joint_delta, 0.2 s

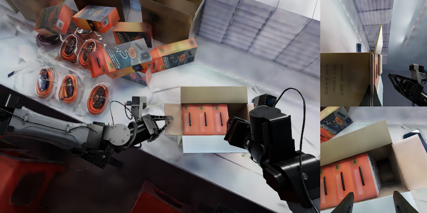R joints 42 68 70 -56 11 30, 246 -140 233, 55 25 -80, 19 -97 -17, 61. L joints -70 59 14 37 -32 -91, 193 55 179, 79 -60 -12, 6 -12 99, 2. Camera 2 -2 805, 32 15 -93, 43 -90 0

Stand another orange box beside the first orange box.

R544555542527545545499 L500500500500500500498
